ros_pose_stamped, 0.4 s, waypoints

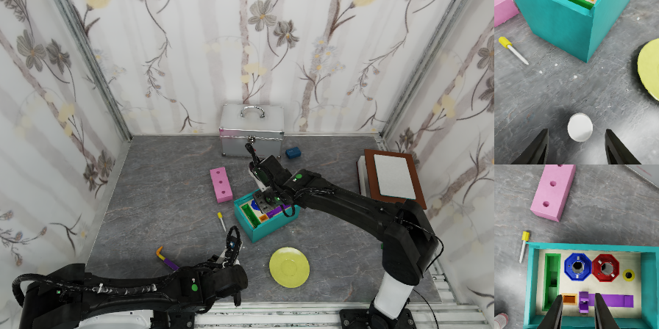R 328 1 145, 43 25 -87, 53 -85 2, 32. L 148 102 62, 62 -30 -72, -46 -89 -2, 55. Camera -127 59 881, 63 -1 -78, -1 -100 0
right_pose: {position: {x: 0.3285, y: 0.0012, z: 0.1449}, orientation: {x: -0.929, y: -0.266, z: -0.251, w: 0.063}}
right_gripper: {position: 0.0322}
left_pose: {position: {x: 0.1478, y: 0.1020, z: 0.0621}, orientation: {x: 0.901, y: -0.223, z: 0.364, w: 0.077}}
left_gripper: {position: 0.0549}

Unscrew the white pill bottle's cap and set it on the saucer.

right_pose: {position: {x: 0.3285, y: 0.0012, z: 0.1449}, orientation: {x: -0.930, y: -0.265, z: -0.247, w: 0.062}}
right_gripper: {position: 0.0321}
left_pose: {position: {x: 0.1540, y: 0.0942, z: 0.0506}, orientation: {x: 0.896, y: -0.234, z: 0.366, w: 0.091}}
left_gripper: {position: 0.0550}
